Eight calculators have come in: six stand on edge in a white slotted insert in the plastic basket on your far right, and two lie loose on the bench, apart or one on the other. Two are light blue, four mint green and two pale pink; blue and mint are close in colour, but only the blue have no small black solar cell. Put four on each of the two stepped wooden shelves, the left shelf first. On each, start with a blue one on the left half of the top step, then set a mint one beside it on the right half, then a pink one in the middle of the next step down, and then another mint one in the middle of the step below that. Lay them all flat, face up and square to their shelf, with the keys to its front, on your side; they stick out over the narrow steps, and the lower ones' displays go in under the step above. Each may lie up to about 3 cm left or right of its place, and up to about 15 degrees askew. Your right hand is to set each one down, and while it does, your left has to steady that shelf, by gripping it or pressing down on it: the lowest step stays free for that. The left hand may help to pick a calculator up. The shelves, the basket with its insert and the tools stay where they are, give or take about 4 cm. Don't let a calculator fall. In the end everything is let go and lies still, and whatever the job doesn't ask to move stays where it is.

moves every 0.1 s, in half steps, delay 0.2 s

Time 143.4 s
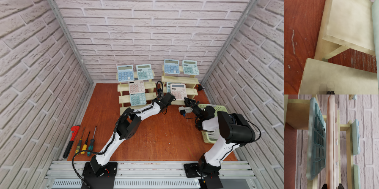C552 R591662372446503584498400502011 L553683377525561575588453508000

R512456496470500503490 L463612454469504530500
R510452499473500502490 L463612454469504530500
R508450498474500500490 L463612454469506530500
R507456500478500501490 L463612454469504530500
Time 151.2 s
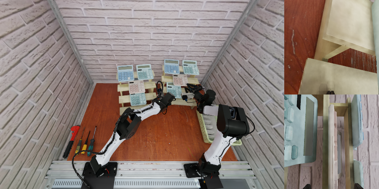C552 R598654393446505584498400504045 L553683377525561575588453508000

R488552408507498493494 L463612454469504530500
R475564419506498494494 L463612454469506530500
R467550440508496498493 L463612454469504530500
R463546456506494501500 L463612454469504530500
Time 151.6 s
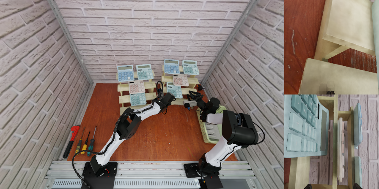C552 R598662379446507584496400506040 L553683377525561575588453508000

R465536473504494505500 L463612454469504530500
R472524480501494506500 L463612454469504530500
R485510486 L463612454469504530500
R493504489 L463612454469504530500
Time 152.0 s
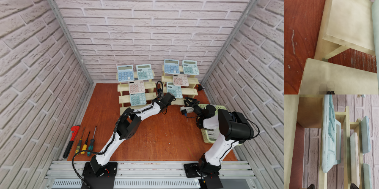C552 R592669374443506582498400506037 L553683377525561575588453508000

R495506490 L463612454469506530500
R497510489 L463612454469506530500
R497512489 L463612454469504530500
R497512489 L463612454469504530500
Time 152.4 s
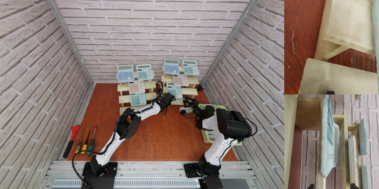C552 R592668374443504582498400503037 L553683377525561575588453508000

R497512489 L462612455469504530500
R498510492 L463612454469504530500
R499504494 L463612454469506530500
L463612454469504530500
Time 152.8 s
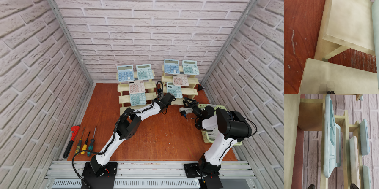C552 R591670373443505582498400505037 L553683377525561575588453508000

L463612454469504530500
L463612454469506530500
L463612454469504530500
R496500510 L462612455469504530500
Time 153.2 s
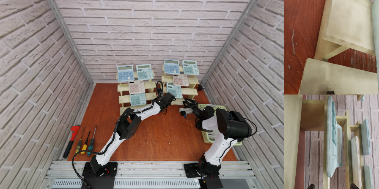C552 R591670373443505582499400505037 L553683377525561575588453508000

R494504517497502501500 L463612454469504530500
R486506534 L463612454469506530500
R480504548 L463612454469504530500
R476502554500500500500 L463612454469504530500
R477500549 L463612454469504530500
R487502537 L463612454469504530500
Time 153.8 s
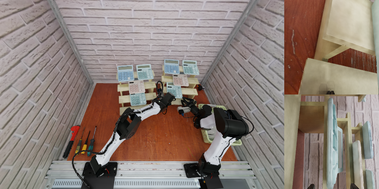C552 R587670378442505581499400505037 L553683377525561575588453508000

R493500526500502500500 L462612455469504530500
R500502519 L463612454469504530500
R502504515 L463612454469504530500
R502500513500500500463 L463612454469504530500
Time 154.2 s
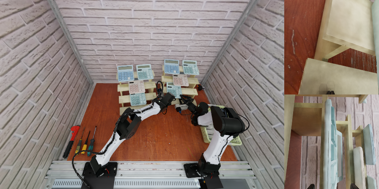C552 R585670381442504581499400504037 L553683377525561575588453508000

R501498510500500500463 L463612454469504530500
R501498510500500500485 L463612454469504530500
R502502508497500501490 L463612454469504530500
R502502508498500499490 L463612454469504530500
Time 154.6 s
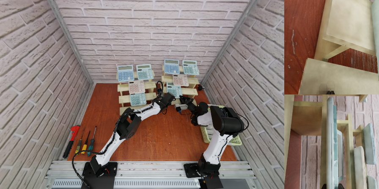C552 R585670382442504582499400504011 L553683377525561575588453508000

R501502506498500499490 L463612454469506530500
R501506503493500500490 L463612454469504530500
R500510500488500500490 L463612454469504530500
R501504498483498501490 L463612454469506530500
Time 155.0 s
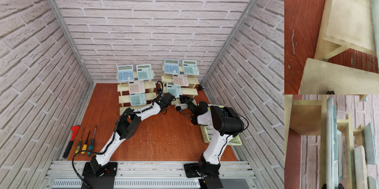C552 R585670383442504582499400505011 L553683377525561575588453508000

R503498495478498501490 L463612454469504530500
R515490495478498501490 L463612454469504530500
R526486495482498498490 L463612454469504530500
R540486499491498499490 L463612454469506530500
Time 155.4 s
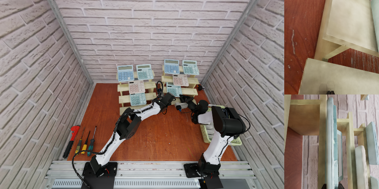C552 R585669383442509581500401510011 L553683377525561575588453508000

R556486501498500499490 L463612454469504530500
R558490501507502497490 L463612454469504530500
R553492502512502496490 L463612454469504530500
R533500499517500496490 L463612454469504530500
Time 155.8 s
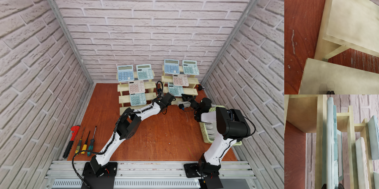C552 R591668384443512581500401515011 L553683377525561575588453508000

R520504498517500496490 L463612454469504530500
R514506497514500497490 L463612454469506530500
R512510496509500496490 L463612454469504530500
R510508495506500499490 L463612454469504530500
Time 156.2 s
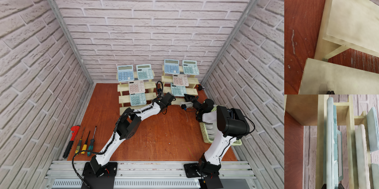C552 R594669385443507582499400509011 L553683377525561575588453508000

R510506495 L463612454469504530500
R510504495 L463612454469504530500
R510504495 L463612454469504530500
R510504495 L463612454469504530500
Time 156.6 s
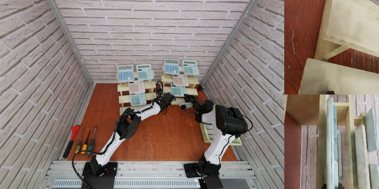C552 R594669385443506582499400506011 L553683377525561575588453508000

R510504495 L463612454469504530500
R506504494 L463612454469506530500
R503504495 L463612454469506530500
R500504496 L463612454469504530500
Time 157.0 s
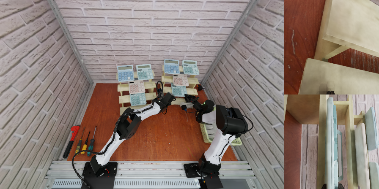C552 R596669385443506582499400506011 L553683377525561575588453508000

R498504496 L463612454469504530500
R499504497 L463612454469504530500
R498504499 L463612454469504530500
L463612454469504530500
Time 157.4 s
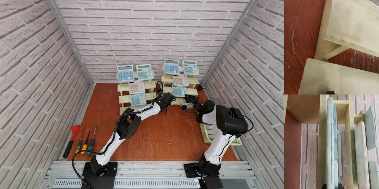C552 R596670384443505582499400506011 L553683377525561575588453508000

L463612454469504530500
L463612454469504530500
L463612454469506530500
L463612454469506530500
L463612454469504530500
L463612454469504530500
L463612454469504530500
L463612454469504530500
L463612454469506530500
L463612454469504530500
L463612454469504530500
L463612454469504530500
L463612454469504530500
R498502499500500500536 L463612454469504530500
R498502499500500500536 L463612454469504530500
R498500499500500500526 L463612454469504530500
R501486503 L463612454469506530500
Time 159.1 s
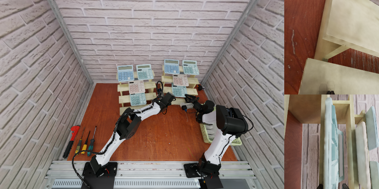C552 R596672384443507582499400508044 L553683377525561575588453508000

R501480503507500500500 L463612454469506530500
R501480503508500498500 L463612454469504530500
R501480503506500499500 L463612454469504530500
R501480498503500499500 L462612455469504530500
R502482492498500499500 L462612455469504530500
R504482474489498498500 L463604456470504529500
R508484456481498500500 L463596456470504529500
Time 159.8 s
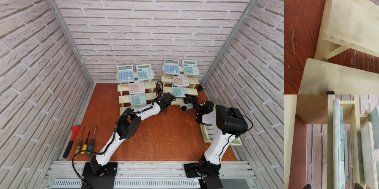C552 R596672384443508582499400509045 L553683377525561575588453508000

R513486437471498501500 L467570463474504526500
R516494428464498501500 L469546467478502524500
R513494430464498501500 L475514473483502520500
R509494435466498502500 L479482480489500514500
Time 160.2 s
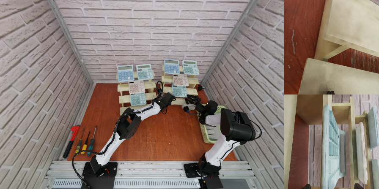C552 R598668376443515581499402518045 L553683376525562575589454508000

R506500452473498502500 L482454480494500510514
R503504464477498502500 L483426478499498506506
R500514477483498504500 L484412462502496501523
R498512485489498503500 L481398446504496498518
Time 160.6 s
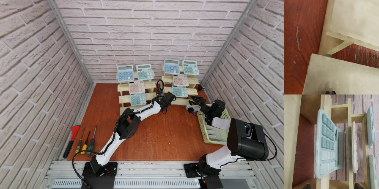C552 R600663369444524579498404527045 L552683374523566572591458509008

R497504489494498501500 L480398438509496494527
R499500490 L481402444511494490515
R498498492 L482404468517494487513
R498496492 L485404491519492484506
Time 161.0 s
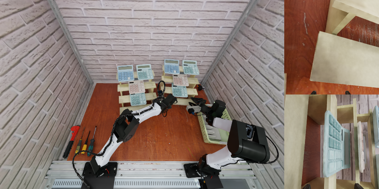C552 R600665368444527578499405531045 L549682362521571567593464509039

R497496493 L489406507521492485500
R499498494 L495404516522492483500
R500502496 L500402519522492483500
R499502497 L502400520522492483500
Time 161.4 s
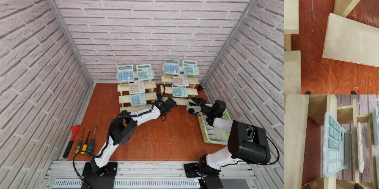C552 R600665368443527578498405531045 L546682358520572566593465509045

L504396521522492483500
L504396521522492483500
L504396521522494483500
L504396521520494482500
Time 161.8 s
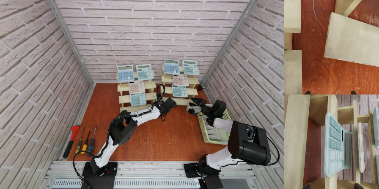C552 R600665367443527578499405532045 L546683358520572566593466510045

L505404519520494482500
L503424514516496486500
L504456509510496492500
L502490504
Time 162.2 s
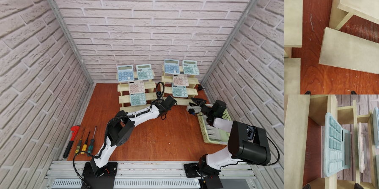C552 R600665367443527578499405532045 L547672360523565572591458509045

L502510501
L503512499
L503512499
L503512499
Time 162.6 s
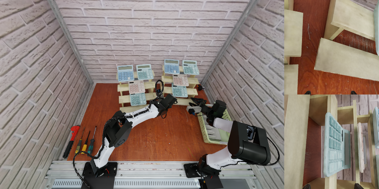C552 R600665367443527578499405532045 L547669361523563574590457509045

L501512498
L501514498
L501516498
L501516498
L499516497
L499514497
L499510497
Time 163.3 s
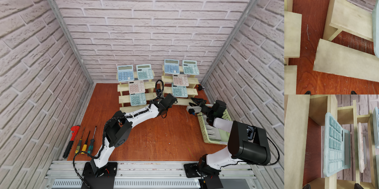C552 R600665367443527578499405532045 L547669361523563574590457509045

L499504497
hold
hold
hold
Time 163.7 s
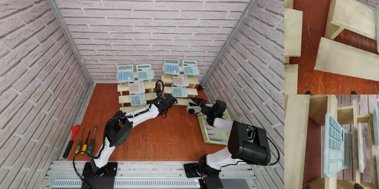C552 R600665367443527578499405532045 L547670361523564574590457509045

hold
hold
hold
hold
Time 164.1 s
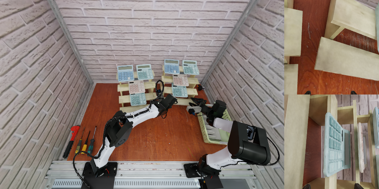C552 R600665367443527578499405532045 L547670361523564574590457509045

hold
hold
hold
hold
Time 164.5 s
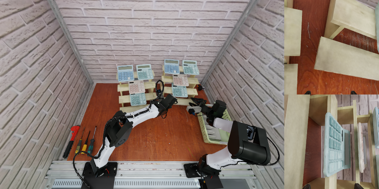C552 R600665367443527578499405532045 L547670361523564574590457509045

hold
hold
hold
hold
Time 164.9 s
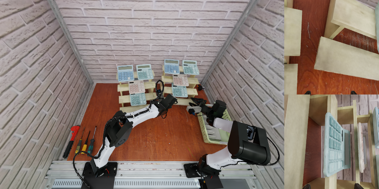C552 R600665367443527578499405532045 L547670361523564574590457509045

done
